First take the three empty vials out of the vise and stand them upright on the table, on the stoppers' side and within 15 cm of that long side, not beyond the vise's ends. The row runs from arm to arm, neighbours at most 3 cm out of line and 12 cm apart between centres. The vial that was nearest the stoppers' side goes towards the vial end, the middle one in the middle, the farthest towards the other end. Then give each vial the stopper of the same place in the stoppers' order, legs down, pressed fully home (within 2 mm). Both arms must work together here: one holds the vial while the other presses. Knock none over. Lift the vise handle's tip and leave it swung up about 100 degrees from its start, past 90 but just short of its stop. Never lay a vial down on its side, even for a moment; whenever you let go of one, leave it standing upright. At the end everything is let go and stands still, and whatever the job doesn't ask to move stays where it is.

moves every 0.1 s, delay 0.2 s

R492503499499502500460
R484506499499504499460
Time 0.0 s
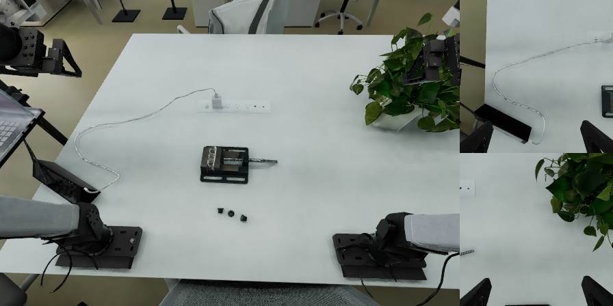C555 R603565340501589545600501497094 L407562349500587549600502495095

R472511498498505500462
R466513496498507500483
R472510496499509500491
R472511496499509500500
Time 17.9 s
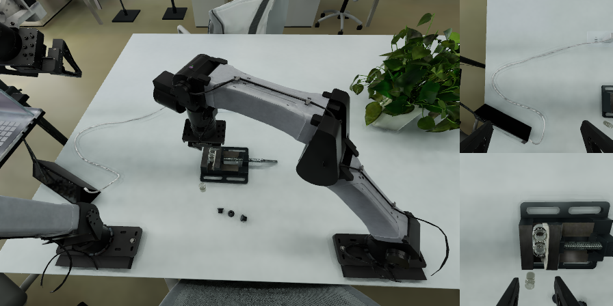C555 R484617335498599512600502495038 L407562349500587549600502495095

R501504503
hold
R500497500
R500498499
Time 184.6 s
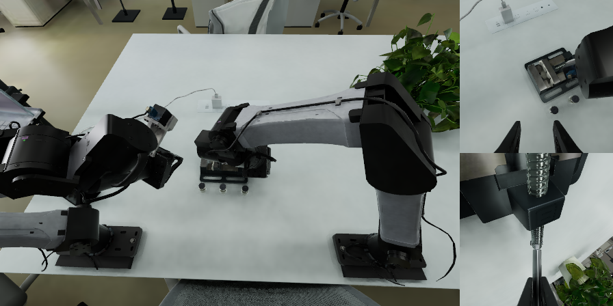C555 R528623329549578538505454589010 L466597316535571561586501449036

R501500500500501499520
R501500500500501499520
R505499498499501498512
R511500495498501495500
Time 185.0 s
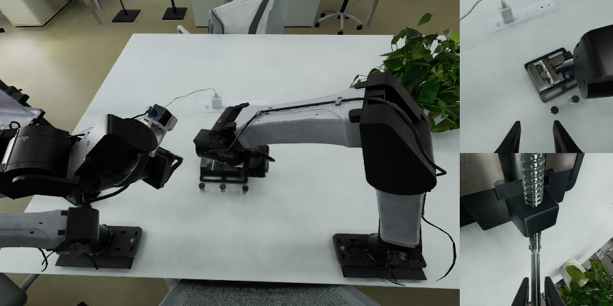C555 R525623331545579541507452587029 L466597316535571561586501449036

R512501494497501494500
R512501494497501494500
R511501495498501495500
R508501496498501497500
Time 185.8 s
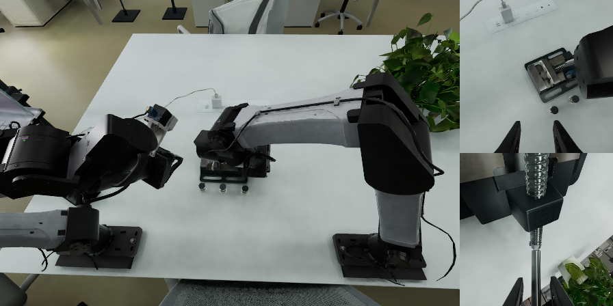C555 R528623328551577538504454589029 L466597316535571561586501449036

R482469490504495515500
R481464491505493523500
R484458488504491528500
R486458486502489529500
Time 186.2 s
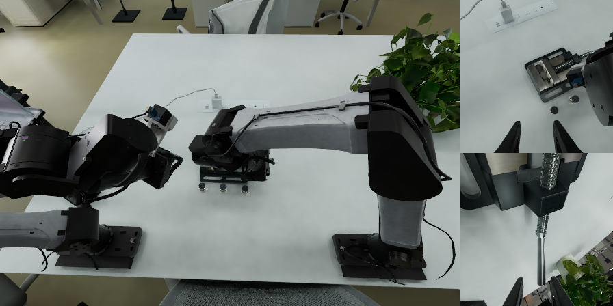C555 R526618325547578541501453588029 L466597316535571561586501449036

R490468485499489523500
R494478486497491517500
R494489491497494512500
R492495494498496509500
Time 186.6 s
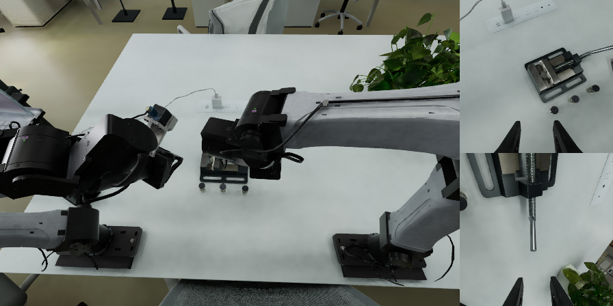C555 R526606320525585547504451587029 L466597316535571561586501449036

R490496497499497508500
R489495498500497508500
R489493499500498508500
R490493499500498508500
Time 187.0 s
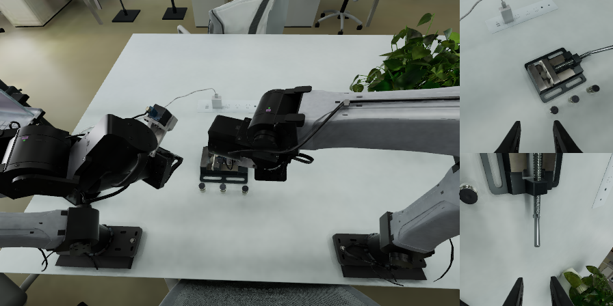C555 R527606319523586546503453588029 L466597316535571561586501449036

R491493499500498507500
R494495500500499505500
R496498500
hold
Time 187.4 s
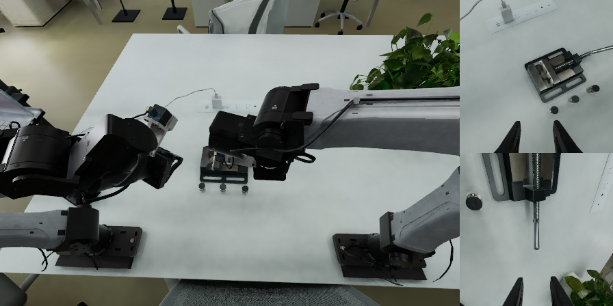C555 R525605319518587546504453588029 L466597316535571561586501449036

hold
hold
hold
hold
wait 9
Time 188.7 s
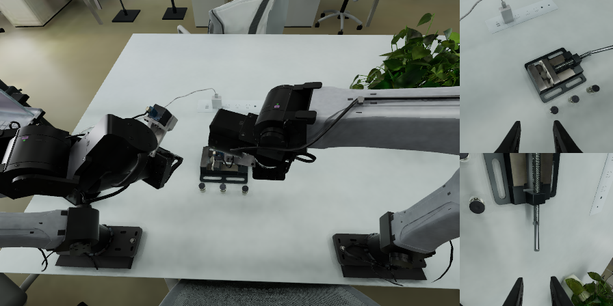C555 R524605319516588546505453588029 L466597316535571561586501449036

done
